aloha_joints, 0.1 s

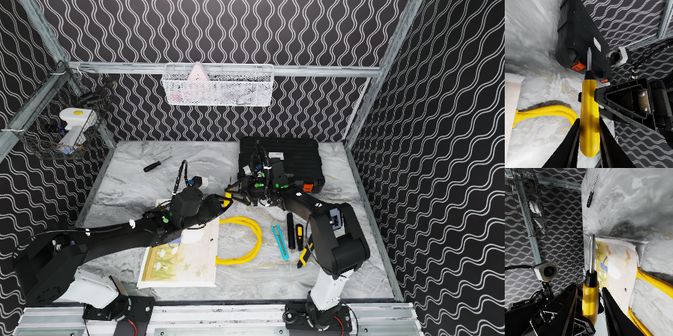R joints 23 100 61 1 -55 55, 342 -9 161, 9 93 -36, -1 -36 -93, 33. L joints -44 84 42 15 0 -66, 305 -1 159, 64 -63 -45, 0 -58 81, 21. Camera -133 -84 893, 63 0 -78, 4 -100 3
[-0.775, 1.458, 0.736, 0.262, 0.005, -1.149, 0.23, 0.403, 1.754, 1.064, 0.023, -0.952, 0.966, 0.36]

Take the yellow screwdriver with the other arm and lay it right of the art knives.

[-0.777, 1.459, 0.737, 0.261, 0.004, -1.151, 0.12, 0.403, 1.753, 1.064, 0.020, -0.954, 0.973, 0.12]
